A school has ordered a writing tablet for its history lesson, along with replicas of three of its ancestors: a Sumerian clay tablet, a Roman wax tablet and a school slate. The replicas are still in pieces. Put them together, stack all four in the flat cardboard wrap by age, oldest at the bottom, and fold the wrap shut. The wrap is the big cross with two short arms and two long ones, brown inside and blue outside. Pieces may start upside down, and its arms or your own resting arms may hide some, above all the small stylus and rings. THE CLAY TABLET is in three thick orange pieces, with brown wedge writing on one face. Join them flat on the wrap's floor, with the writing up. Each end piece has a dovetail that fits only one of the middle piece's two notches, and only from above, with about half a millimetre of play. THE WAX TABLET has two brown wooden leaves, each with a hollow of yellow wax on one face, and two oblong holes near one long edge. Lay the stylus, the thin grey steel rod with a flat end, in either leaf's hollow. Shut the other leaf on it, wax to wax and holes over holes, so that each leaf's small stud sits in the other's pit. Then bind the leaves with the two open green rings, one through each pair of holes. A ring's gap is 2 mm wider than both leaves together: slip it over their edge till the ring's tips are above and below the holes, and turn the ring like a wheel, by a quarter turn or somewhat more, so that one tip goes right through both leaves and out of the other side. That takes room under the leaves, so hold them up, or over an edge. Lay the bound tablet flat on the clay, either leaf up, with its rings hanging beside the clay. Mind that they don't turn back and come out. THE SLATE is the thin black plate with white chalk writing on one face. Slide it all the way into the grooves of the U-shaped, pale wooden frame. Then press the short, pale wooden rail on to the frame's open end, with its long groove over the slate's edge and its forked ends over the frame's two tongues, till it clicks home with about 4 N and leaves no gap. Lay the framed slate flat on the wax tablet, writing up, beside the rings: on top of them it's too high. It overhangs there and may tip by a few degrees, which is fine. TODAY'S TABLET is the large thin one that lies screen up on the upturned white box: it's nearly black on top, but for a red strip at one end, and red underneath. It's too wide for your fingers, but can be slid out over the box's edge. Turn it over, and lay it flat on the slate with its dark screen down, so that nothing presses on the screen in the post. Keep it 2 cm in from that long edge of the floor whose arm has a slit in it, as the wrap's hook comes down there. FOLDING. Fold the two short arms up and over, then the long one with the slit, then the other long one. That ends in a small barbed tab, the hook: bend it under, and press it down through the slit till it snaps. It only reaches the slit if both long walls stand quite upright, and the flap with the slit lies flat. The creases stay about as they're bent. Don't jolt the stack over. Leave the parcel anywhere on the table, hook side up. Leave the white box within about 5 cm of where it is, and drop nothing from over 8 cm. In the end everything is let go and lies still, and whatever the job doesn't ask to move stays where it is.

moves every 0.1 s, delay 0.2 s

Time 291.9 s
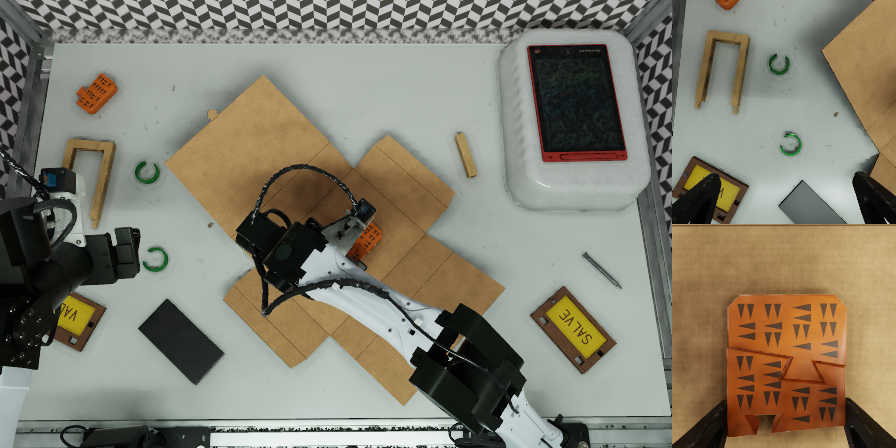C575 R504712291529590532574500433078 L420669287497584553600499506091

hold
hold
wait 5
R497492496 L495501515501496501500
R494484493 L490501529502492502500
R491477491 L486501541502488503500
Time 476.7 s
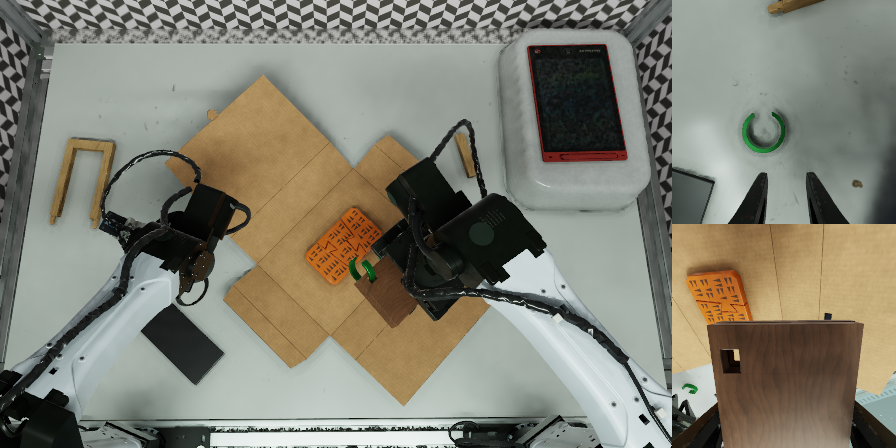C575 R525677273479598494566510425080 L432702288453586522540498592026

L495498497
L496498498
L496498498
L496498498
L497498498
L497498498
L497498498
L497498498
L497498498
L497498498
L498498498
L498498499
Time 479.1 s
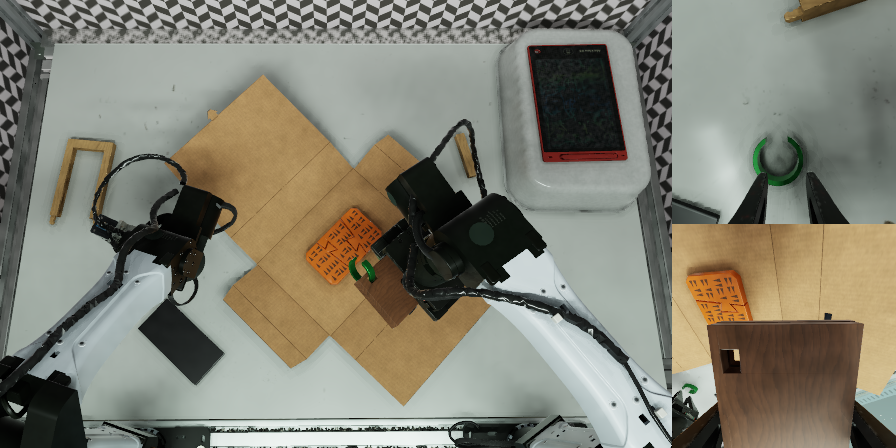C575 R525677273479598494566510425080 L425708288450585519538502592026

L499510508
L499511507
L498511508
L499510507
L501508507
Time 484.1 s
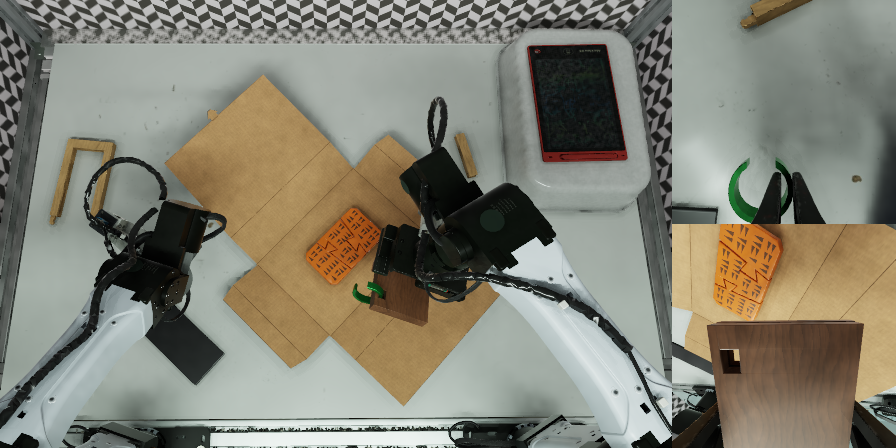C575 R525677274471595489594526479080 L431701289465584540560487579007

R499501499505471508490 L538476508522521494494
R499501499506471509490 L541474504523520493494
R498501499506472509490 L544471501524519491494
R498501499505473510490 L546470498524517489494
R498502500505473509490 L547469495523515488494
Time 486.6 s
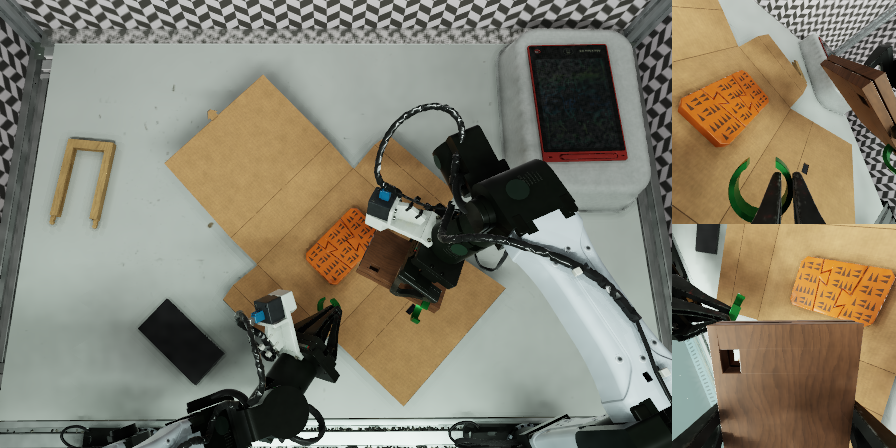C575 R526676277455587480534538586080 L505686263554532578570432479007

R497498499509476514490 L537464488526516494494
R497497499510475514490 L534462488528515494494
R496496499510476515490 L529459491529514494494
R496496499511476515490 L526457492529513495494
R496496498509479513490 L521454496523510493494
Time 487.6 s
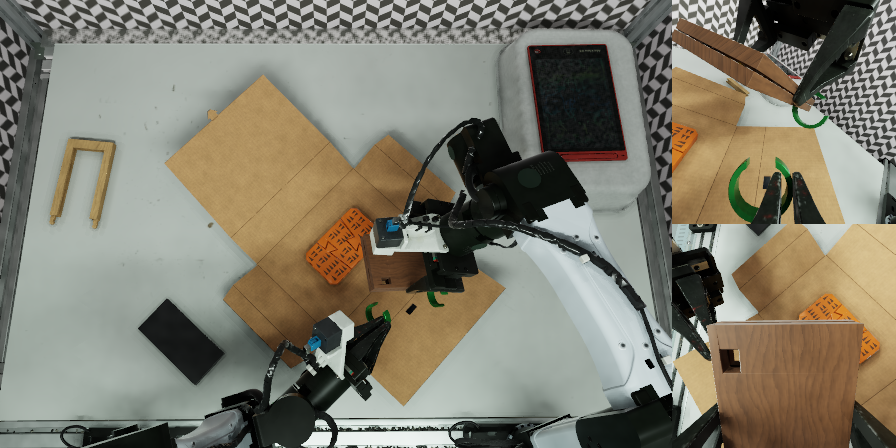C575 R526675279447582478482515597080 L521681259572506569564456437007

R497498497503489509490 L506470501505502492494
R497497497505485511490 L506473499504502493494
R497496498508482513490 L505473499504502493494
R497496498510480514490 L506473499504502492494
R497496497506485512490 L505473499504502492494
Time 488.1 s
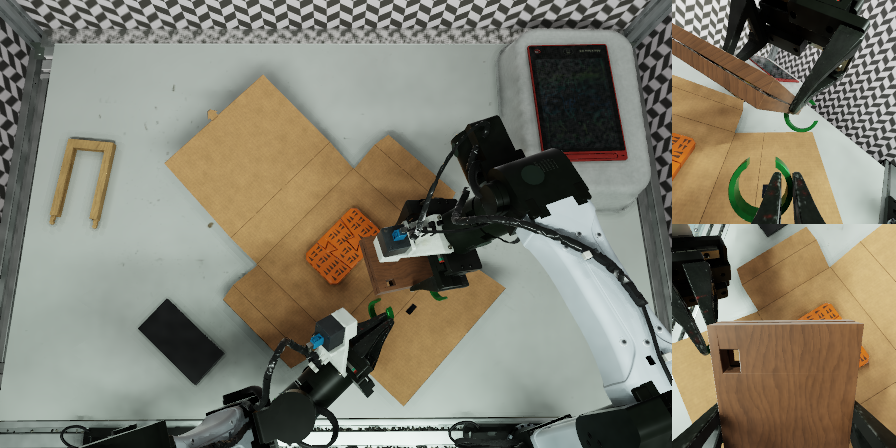C575 R526675280444580478468504595080 L522679260573505569564457436007

R497497496503490509490 L505473499504502493494
R496498495499495507490 L505474499504502493494
R496498495497497505490 L505474499504502492494
R497498495496499505490 L505474499503501492494
R497499495496499504490 L505474499503501492494
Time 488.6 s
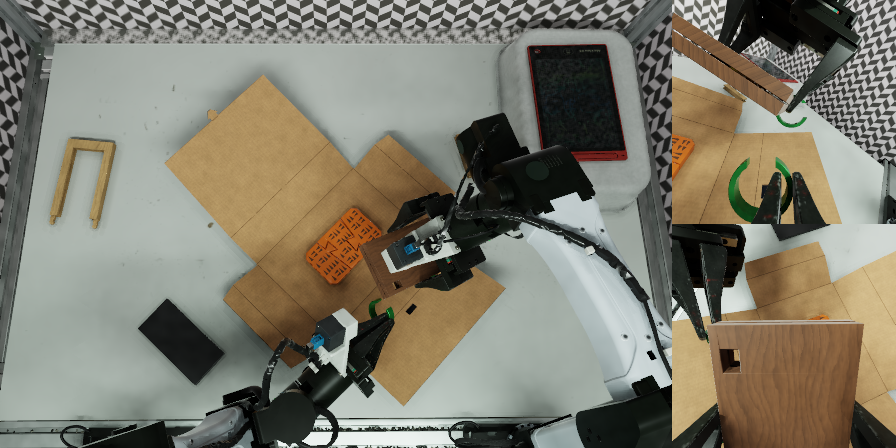C575 R525674281442578477456493590080 L522679260573505568563458435007

R497499495495500504490 L505474500503501492494
R497499495495500504490 L505474500503501492494
R497499495495500504490 L505474499503501492494
R497499495495500504490 L505474499503501492494
R497499495495500504490 L505474499503501492494
R497499495495500504490 L505474500503501492494
R498499495496500503490 L505474500503501492494
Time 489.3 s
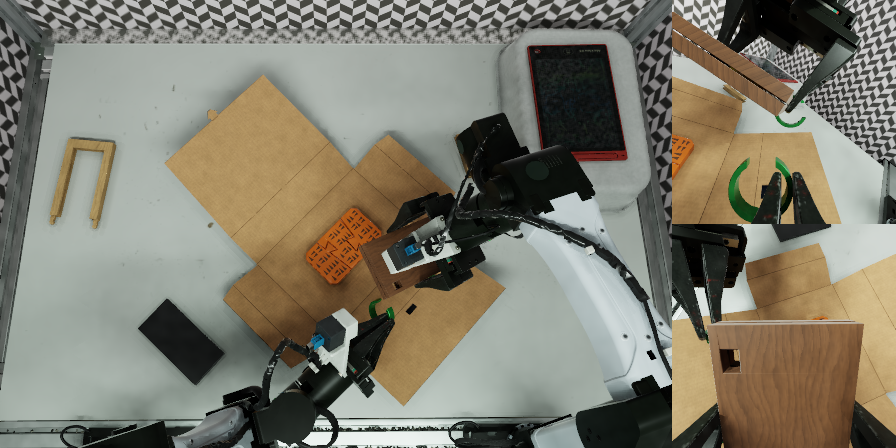C575 R525674280441578477456493589080 L522679260573505568563458435007

R499499496497500502490 L504477500503501493494
R500499497 L503481499503501494494
R500500497 L502482499503501495494
R501500498 L502482499503501495494
R501501498 L502482499503501495494
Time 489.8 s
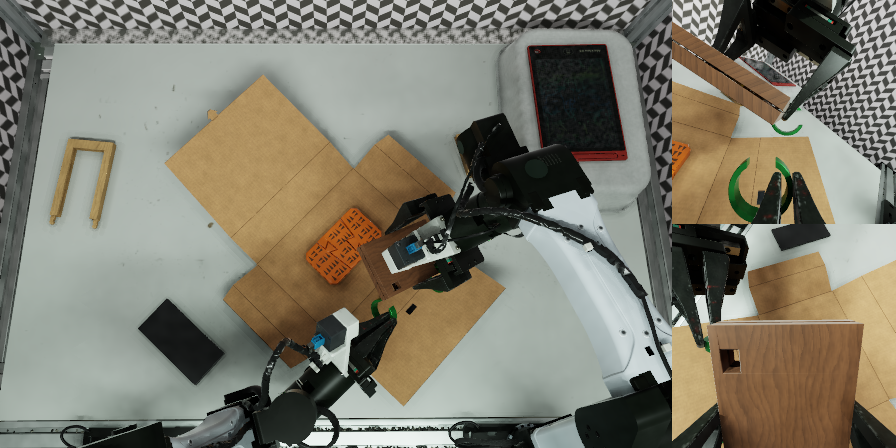C575 R525674280439575475456494590080 L522677260573503568563457435007

R501501498 L502482499503501494494
R500501498 L502482499502501494494
R500501498 L502483499502501495494
R500501498 L503485499502501495494
R500501498 L503486499502501496494
R500501498 L503488499502501496494
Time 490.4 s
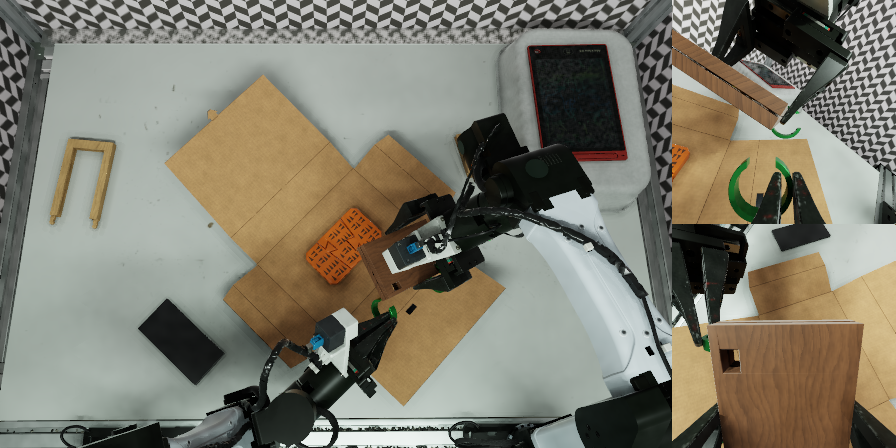C575 R525674280439575475456494590080 L522676260573502568562457435007

R500501498 L503488499502501496494
R501501498 L503488499502501496494
R501501498 L503488499502501496494
L503489499501501496494
L502490499501501497494
L501493499
L501495499
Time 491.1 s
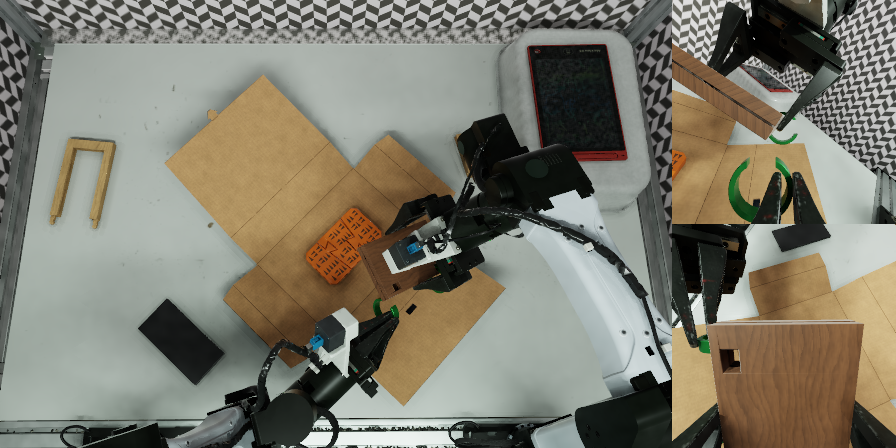C575 R525674280439575475456494590080 L523674260573500568561456434007

L501496499
L501496499
L501496499
L501496499
L501496499
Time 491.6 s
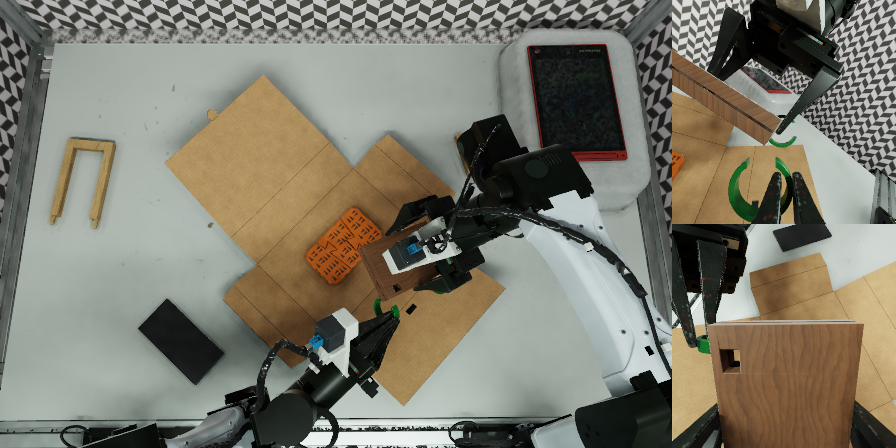C575 R525674279439575474456495590080 L523673260573499568561456434007

L501496499
L501496499
L500497499
hold
hold
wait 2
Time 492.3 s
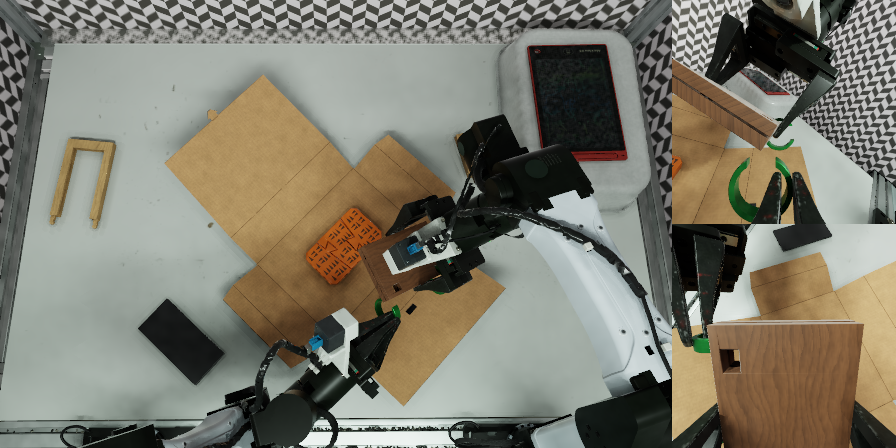C575 R525674279439575474456495590080 L523672260573498568560456434007

L500498501499500501494
L501495501498500502494
L502494502497500503494
L502496503496500504494
L502504503496500505494
L502505502496500504494
L501505502497500502494
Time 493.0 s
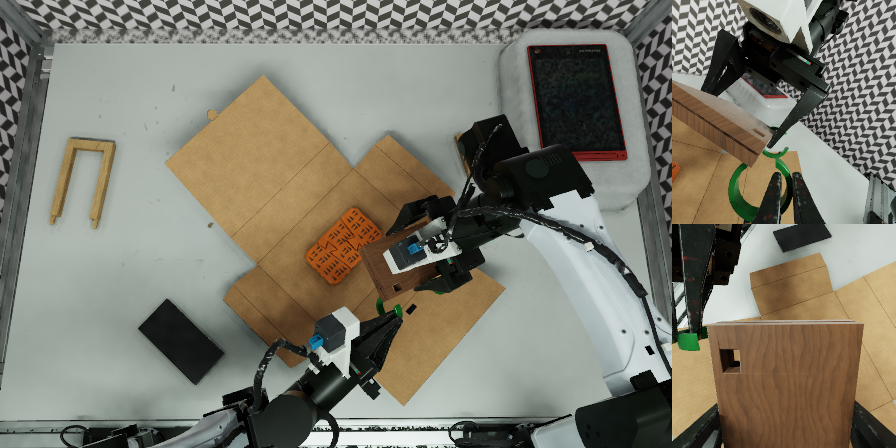C575 R525674279439575474456495590080 L523669260574500568561456434007

L501505502
L500504502
L500504502
L500504502
L500504502
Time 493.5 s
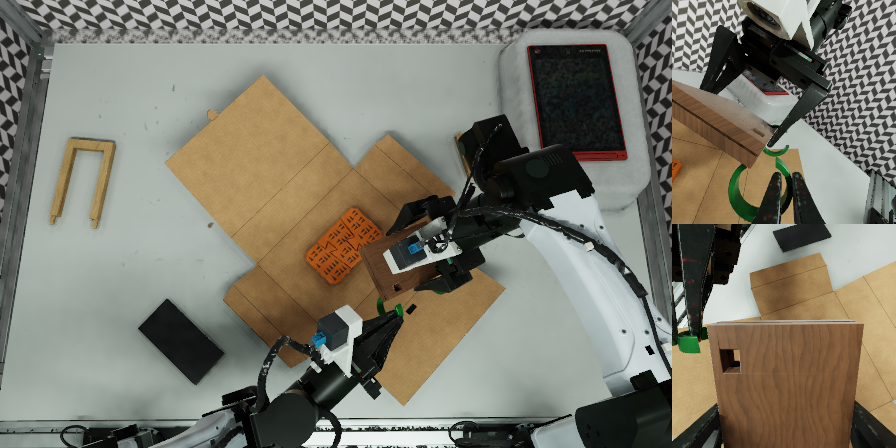C575 R525674279439575474456495590080 L524669260574501567561456434007

L500504502
L500504502
L500503501
L500502501
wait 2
L501501502501500499494
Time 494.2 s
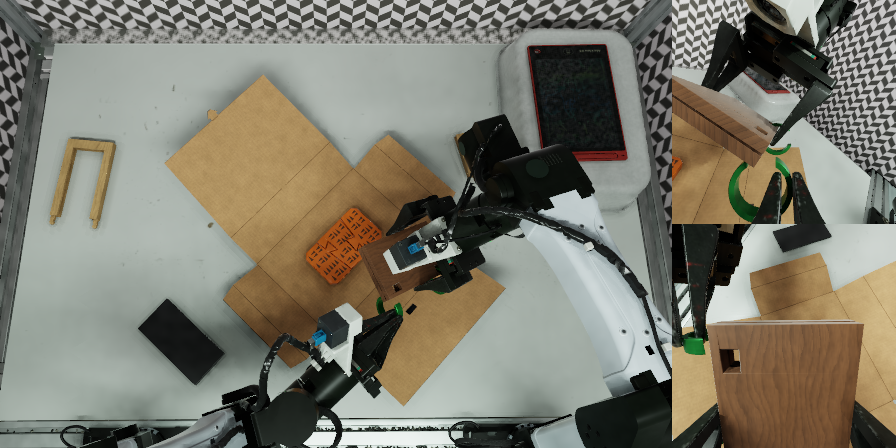C575 R525674279439575474456495590080 L523670261574503567561455435007

L502500503501500497494
L502499503501500497494
L503499502
L503498500
L503497498
L504497500
L506498503
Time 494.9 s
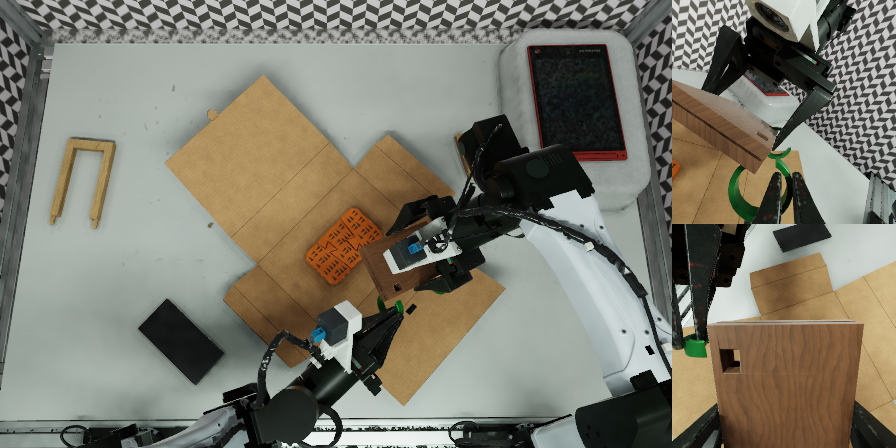C575 R525674279439575474456495590080 L524669261574501568560454435007

L505496502
L505494500
L504493499
L504493499
L503493499
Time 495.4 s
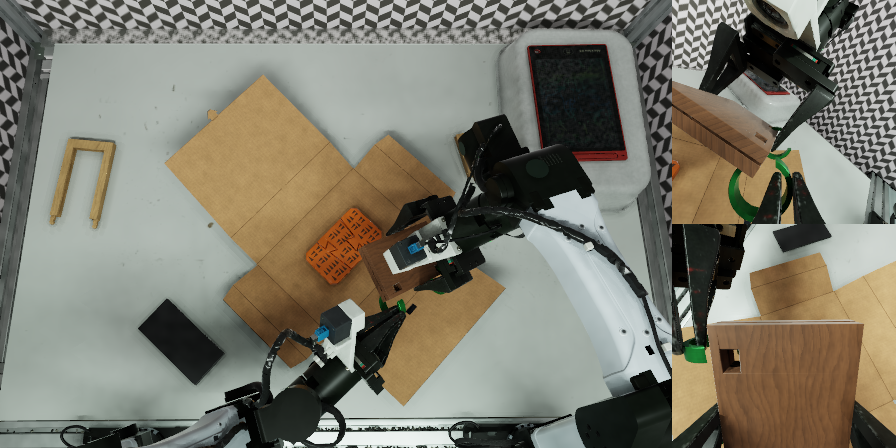C575 R525674279439575474456495590080 L525669262574502568561454435007

L502495500
L501496500
L501497500
L501497499
L501497499
L501497499
L501497499
L501497499
L500497500
L500497500
L500497500
L500498500
L500498500
L500498500
L501495500508504502494
L502492501514507505494
L503493499519511508494
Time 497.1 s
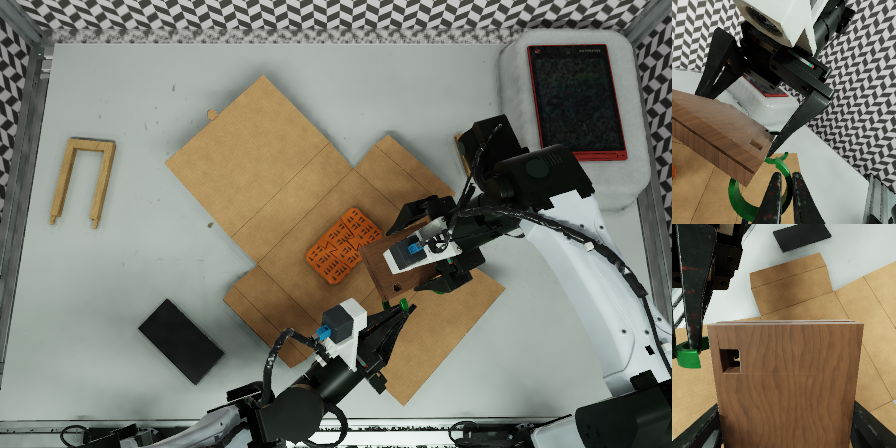C575 R525674279439575474456495590080 L525668262574501567560455434007

L502496497522513509494
L501499494524514510494
L500503493524514511494
L499505493525514511494
L498506493525514511494
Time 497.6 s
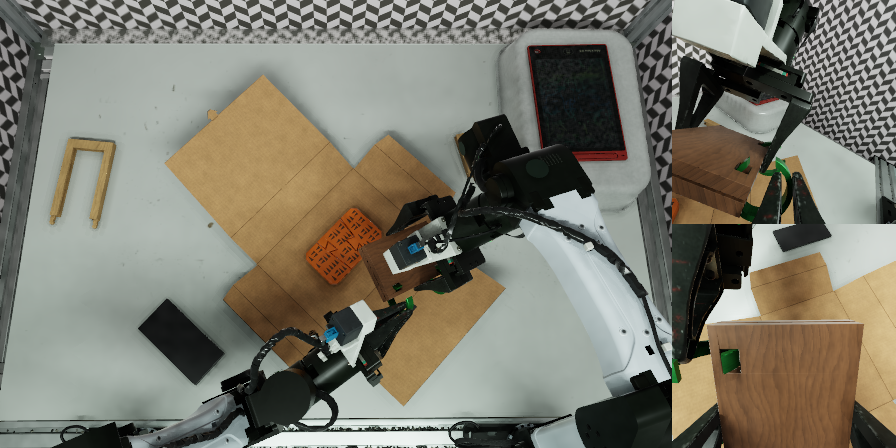C575 R525674279439575474456495590080 L526666263583496556553477419007

L497507492525513511494
L497507492524513511494
L497507493524514511494
L497507493524514511494
L497508493524514511494
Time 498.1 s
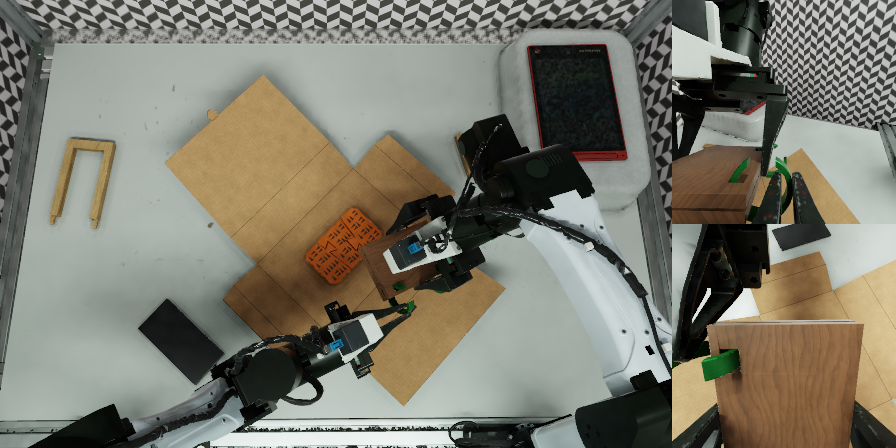C575 R525674280439575475456495590080 L526667262591494540541506409007

L498508493525514511494
L498507494525514511494
L499506495525514511494
L499505495524514511494
L499505495524514511494
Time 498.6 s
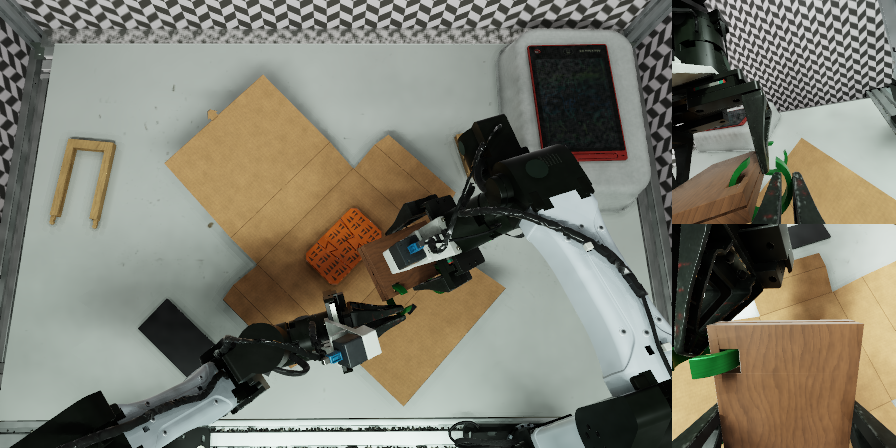C575 R525674280439575475456495590080 L525669261597498524523536409007

L498506496523514511494
L497506496523514512494
L497506495516511509494
L497505495509507506494
L498504496505504503494
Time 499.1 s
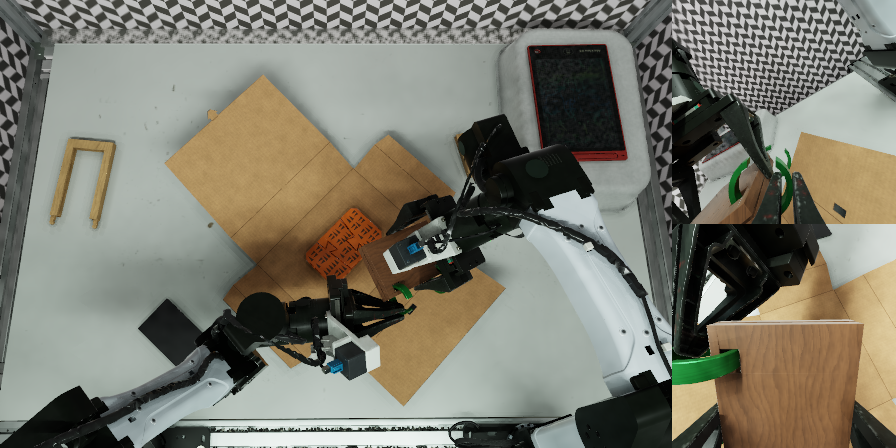C575 R525674280440575475456495590080 L525670262599506509503560420007

L498503496502503502494
L498503497501502502494
R498499501 L498502497
R498499501 L498502497
R499499501 L498502498
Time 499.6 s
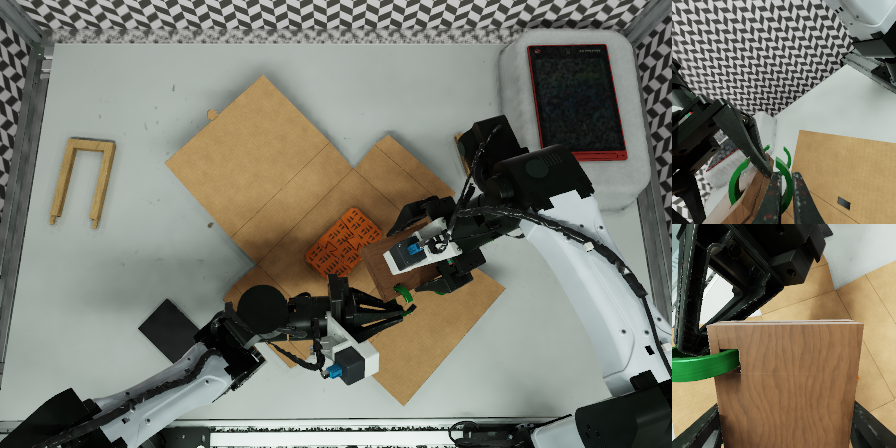C575 R525674279440575474456496590080 L525670261599507507501564423007

R499499502 L498502498
R499499502 L498502498
R499499501 L498502498
R499499501 L498502498
L498501498
R499499501 L499501498
L499501498
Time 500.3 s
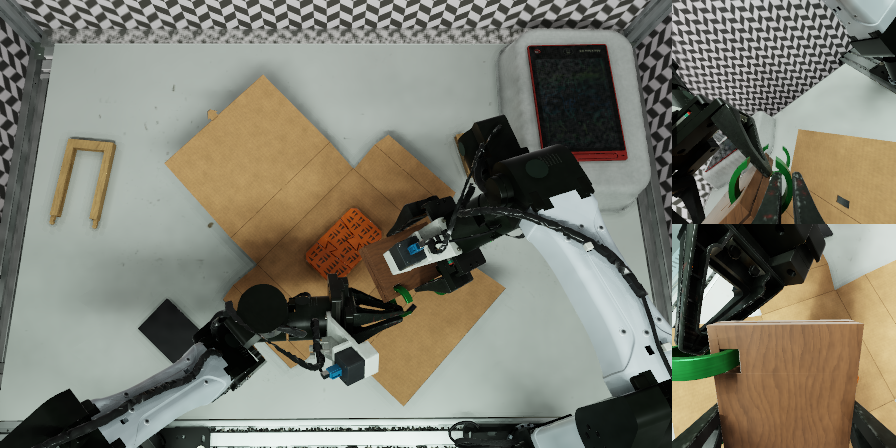C575 R525674279440575474456496590080 L524670261599508506500564423007

hold
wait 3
L499501499499501500514
L500501499499501500511
L500501499499500500508
hold
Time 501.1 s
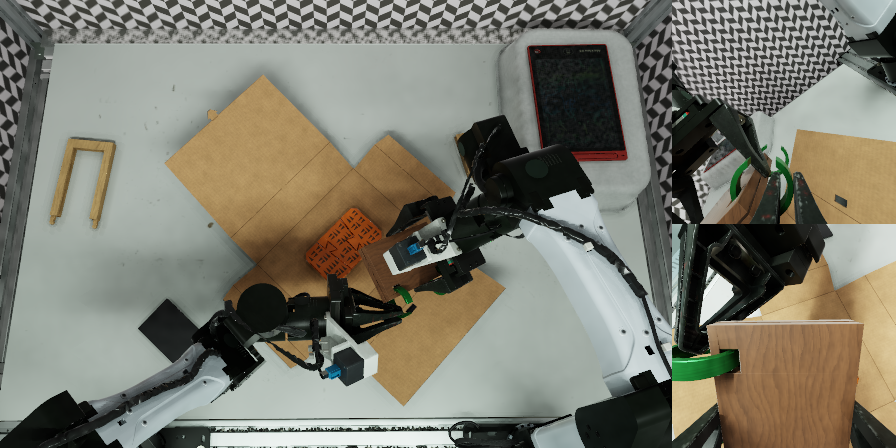C575 R525674279439575474456496590080 L524670260599509504498563423018

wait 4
L500500502
L500500502
hold
hold
L495498499
L490495497
L485492493
L483492493
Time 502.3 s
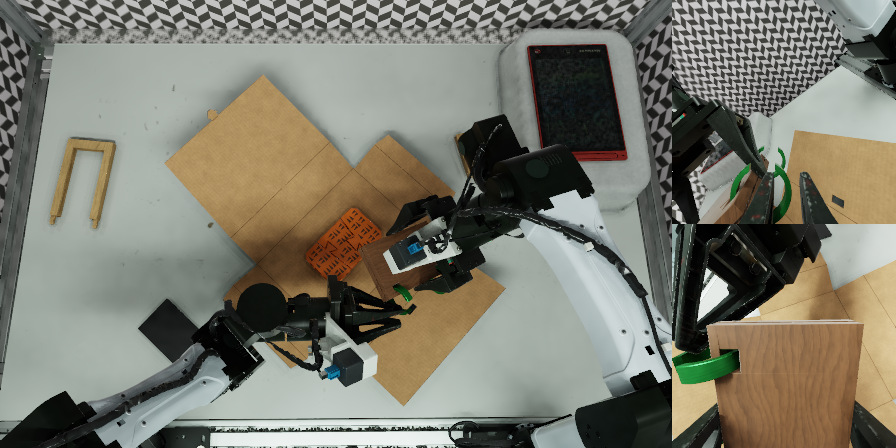C575 R525674279439575474456495590080 L524669260600508505499564423017

L484496493
L488504492497501503500
L492511490496502505500
L494512489496502505500
L494511488496502505500
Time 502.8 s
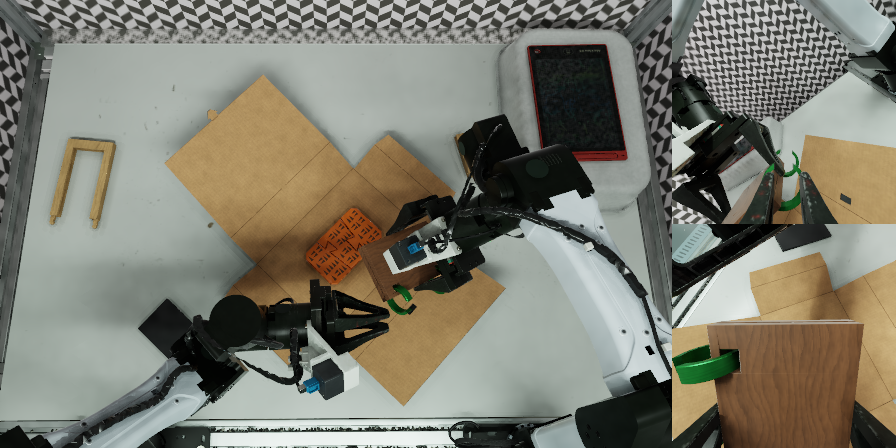C575 R525674279439575474456495590080 L519663258600504507503566425017

L495510488496502504500
L495510488496502504500
L497512490496502504500
L498513492496502504500
L499513495496501504500
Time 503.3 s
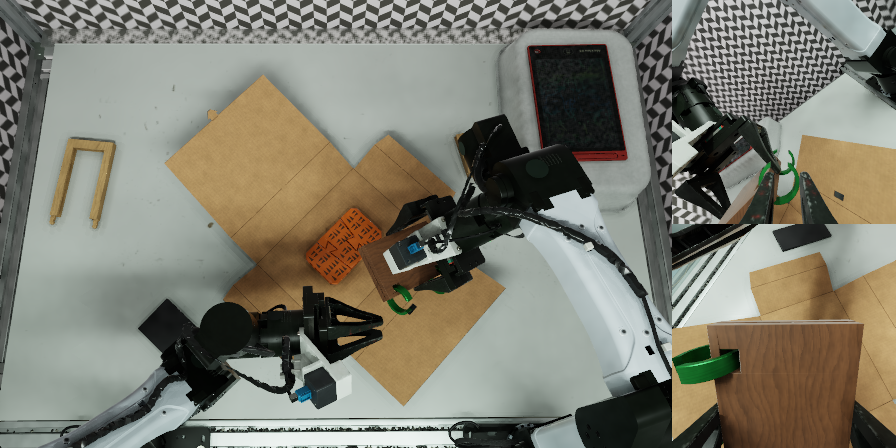C575 R525674279439575474456495590080 L517662255600505507502566425017

L500513495496501504500
L500513495496501504500
L500512496497501504500
L499512496497501504500
L499512497497501504500
L499512497497501504500
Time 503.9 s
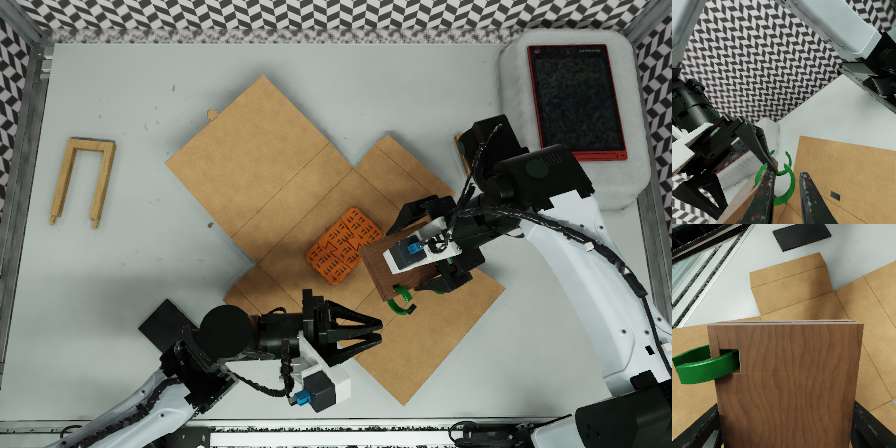C575 R525674279439575474456495590080 L517662255600505506501566425017

L499511497497501504500
L499511497497501504500
L499511497497501503500
L499510497497501503500
L499510497498501503500
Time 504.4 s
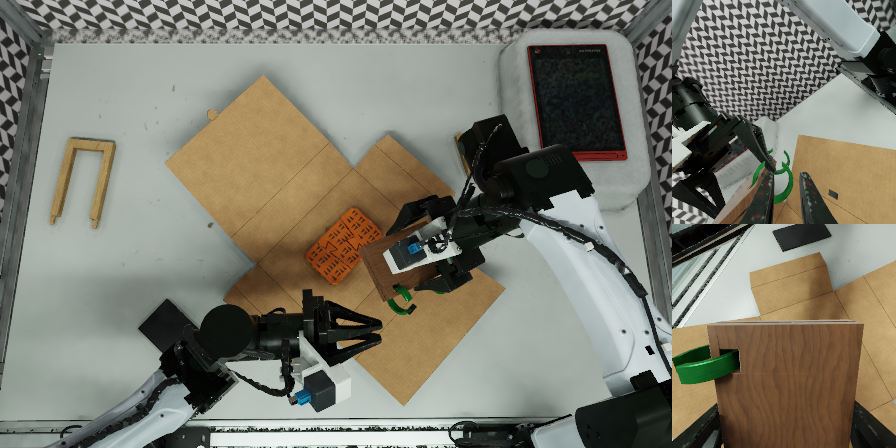C575 R525674279439575474456495590080 L517663255600506506501565424017

L499510497498501503500
L499510497498501503500
L499510497498501503500
L499510497498501503500
L500509497498501503500
L500507497498501502500
L500505498
L500504498
L500503498
